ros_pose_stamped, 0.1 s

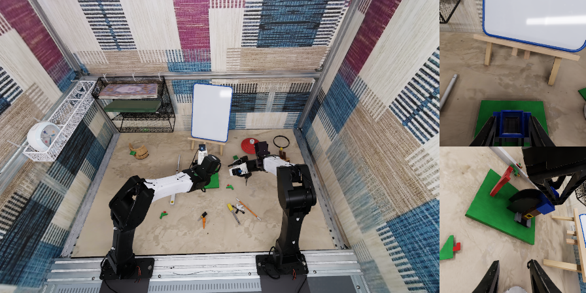R 407 -128 72, 17 84 -51, 76 21 61, 30. L 441 8 104, 85 4 -52, 5 -100 0, 36. Camera -107 -65 902, 62 -1 -78, -2 -100 -1
right_pose: {position: {x: 0.4066, y: -0.1277, z: 0.0716}, orientation: {x: -0.411, y: -0.765, z: -0.475, w: 0.143}}
right_gripper: {position: 0.0305}
left_pose: {position: {x: 0.4407, y: 0.0079, z: 0.1038}, orientation: {x: -0.872, y: -0.023, z: -0.489, w: 0.012}}
left_gripper: {position: 0.0365}

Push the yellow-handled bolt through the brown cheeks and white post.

right_pose: {position: {x: 0.3982, y: -0.1499, z: 0.0998}, orientation: {x: -0.400, y: -0.769, z: -0.474, w: 0.153}}
left_pose: {position: {x: 0.4397, y: 0.0076, z: 0.1074}, orientation: {x: -0.870, y: -0.026, z: -0.492, w: 0.012}}
left_gripper: {position: 0.0374}
